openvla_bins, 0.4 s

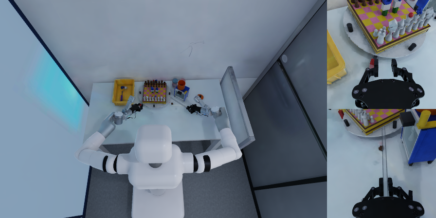R 206 -10 1450, -72 -16 68, 57 -68 45, 10. L -195 -29 1440, 50 -39 77, 85 39 -36, 27. Camera 1339, 1 -47 -88

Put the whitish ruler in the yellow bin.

92 122 101 125 112 161 0 145 128 109 127 145 93 101
